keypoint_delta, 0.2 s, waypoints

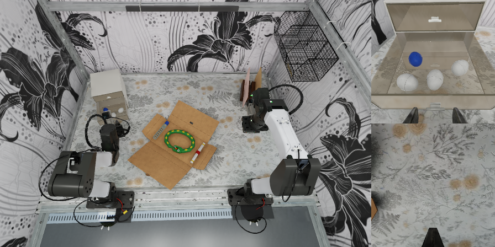R 299 783 423, 0 99 17, 100 0 3, 0. L -346 850 493, -25 37 89, 96 0 27, 36. Camera 936, 1 87 50, 100 -2 0

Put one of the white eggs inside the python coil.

R500500500500500500500500500 L498473481514528486521523498
